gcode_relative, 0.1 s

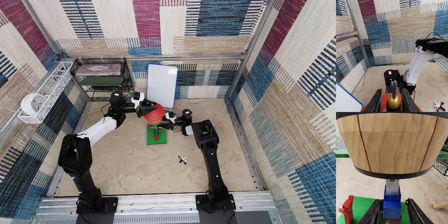R 442 -14 105, -6 100 2, 98 6 18, 37. L 409 4 311, 6 -100 0, -99 -6 -15, 29. Camera -107 -65 902, 62 -1 -78, -2 -100 -1

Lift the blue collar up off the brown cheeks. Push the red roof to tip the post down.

T1 G91 G1 X0.0 Y0.0 Z0.0 A0.0 B0.0 C0.0 S36.2
T2 G91 G1 X0.3 Y0.2 Z-0.5 A0.0 B0.0 C0.0 S28.0
